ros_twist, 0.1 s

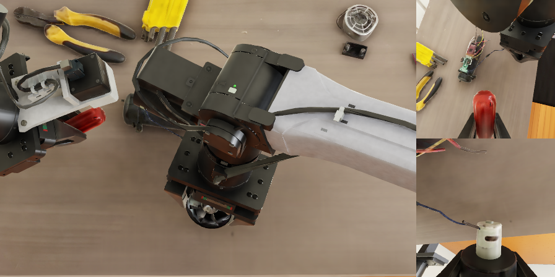R 167 41 68, -25 18 -95, -36 -93 -8, 53. L 229 181 169, 14 -55 -82, -97 -23 -1, 19. Camera -8 27 869, 30 2 -95, 0 -100 -2

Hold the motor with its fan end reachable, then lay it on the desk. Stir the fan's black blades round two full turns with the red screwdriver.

right_twist: {linear: {x: 0.035, y: -0.050, z: -0.020}, angular: {x: 0.00, y: -0.24, z: 1.06}}
right_gripper: {position: 0.012}
left_twist: {linear: {x: -0.027, y: 0.099, z: -0.157}, angular: {x: 1.06, y: 0.26, z: -0.05}}
left_gripper: {position: 0.000}
